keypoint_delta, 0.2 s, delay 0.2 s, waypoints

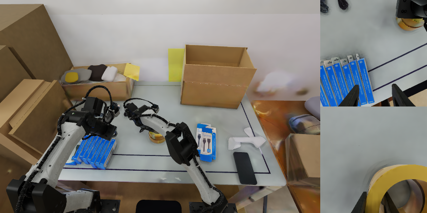R -56 786 551, 26 85 46, 88 -2 -47, 24. L -241 654 419, 19 91 36, 89 0 -46, 46. Camera 850, -1 75 66, 100 1 0

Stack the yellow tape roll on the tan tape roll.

R499500500480501509518500488 L500501499504499499495499502
